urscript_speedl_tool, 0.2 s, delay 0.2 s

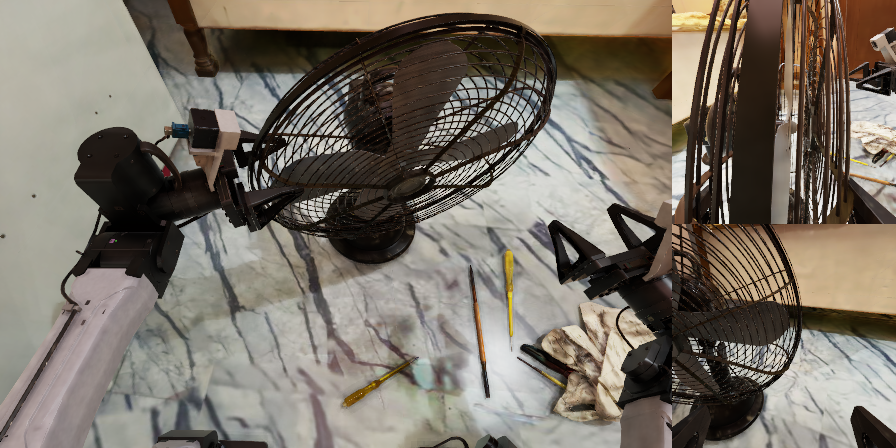R 333 372 234, -29 5 96, 96 2 29, 94. L -72 327 296, 93 1 36, 36 11 -93, 81. Camera 715, -1 85 53, 100 2 0

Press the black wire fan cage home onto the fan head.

speedl(in_tool([0.000, 0.000, 0.000, 0.00, 0.00, 0.00]), a=5) # right
rq_move(1) # right
speedl(in_tool([-0.003, 0.000, -0.003, 0.02, 0.00, 0.00]), a=5) # left
rq_move(0) # left
